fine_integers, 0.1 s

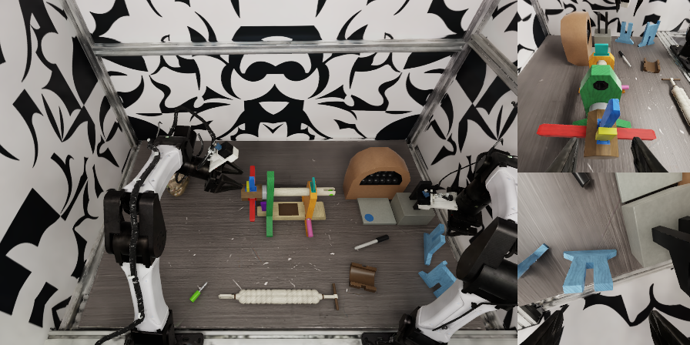R 290 -474 159, 8 -5 -100, 94 -32 9, 79. L 397 120 211, 0 -91 -42, -100 -1 1, 49. Camera -126 59 882, 63 0 -78, 0 -100 0
29037,-47361,15884,24770,17830,572,7875,39730,11980,21068,15313,-15143,9700,4853

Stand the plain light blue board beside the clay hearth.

27577,-47328,15102,25503,18301,-90,7951,39735,11980,21044,15318,-15137,9689,4950
